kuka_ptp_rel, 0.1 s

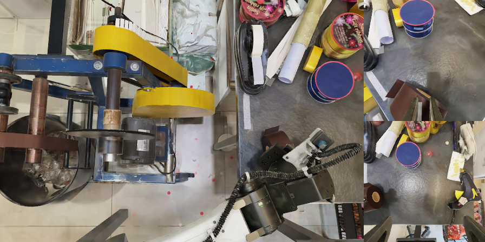R joints -12 77 98 -83 -5 -11, 278 -393 254, 48 -2 -88, 0 -100 2, 94. L joints -68 132 123 -39 -17 -18, 272 -194 109, 51 -48 -71, -69 -72 0, 15. Camera 240 62 831, 14 -1 -99, -1 -100 1

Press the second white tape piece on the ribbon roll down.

L: PTP_REL {A1 -0.01, A2 -0.07, A3 -0.07, A4 0.03, A5 0.00, A6 -0.01}
L: GRIP(16.1)
